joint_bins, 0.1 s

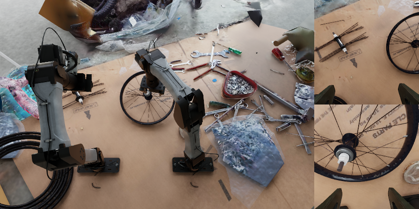R joints 32 114 112 -89 1 44, 317 -37 172, 1 -3 -100, -21 -98 2, 70. L joints 12 77 99 -85 7 11, 272 268 306, 46 -2 -89, -2 -100 1, 92. Camera -159 -39 926, 48 -2 -88, -1 -100 1

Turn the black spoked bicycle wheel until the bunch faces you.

128 130 129 128 127 128 192 128 128 128 128 128 128 255
